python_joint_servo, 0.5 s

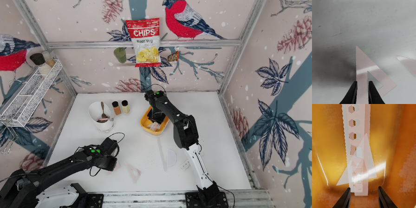R joints 29 141 133 -79 1 57, 425 -71 56, 3 2 -100, -47 -88 -3, 42. L joints -38 68 33 -43 -5 -21, 174 187 33, 21 -7 -98, -29 -96 0, 17. Camera -130 -65 892, 65 0 -76, -1 -100 -1
right.servo_j([0.509, 2.465, 2.324, -1.386, 0.015, 0.997])
right.gripper.move(0.042)
left.servo_j([-0.666, 1.191, 0.584, -0.745, -0.083, -0.368])
left.gripper.move(0.017)

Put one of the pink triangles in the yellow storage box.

right.servo_j([0.605, 1.744, 1.372, -1.033, 0.112, 0.784])
right.gripper.move(0.070)
left.servo_j([-0.685, 1.444, 1.034, -0.846, -0.095, -0.401])
left.gripper.move(0.002)
